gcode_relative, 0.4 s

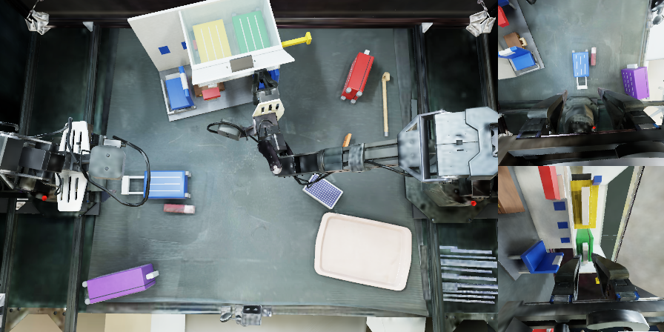R 218 -10 172, 97 26 0, 1 -1 100, 19. L -17 278 205, 1 -30 -95, -100 -1 0, 62. Camera -112 0 867, 17 1 -99, 1 -100 -1

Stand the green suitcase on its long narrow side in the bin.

T1 G91 G1 X0.4 Y-0.3 Z-0.4 A0.0 B0.0 C0.0 S18.6
